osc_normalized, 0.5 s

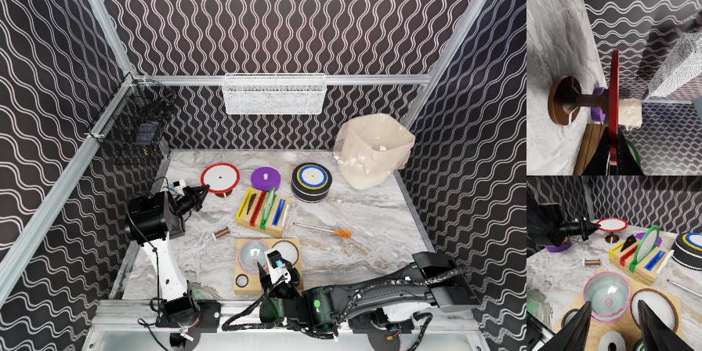R 111 50 171, 84 42 -34, 44 -90 -1, 52. L 442 299 90, 77 -64 -7, 6 -4 100, 6. Camera -130 56 870, 63 1 -77, 1 -100 -1

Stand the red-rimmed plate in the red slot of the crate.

[0.000, 0.000, 0.000, 0.000, 0.000, 0.000, -0.15, 0.024, -0.002, 0.127, -0.003, -0.011, 0.001, 1.00]
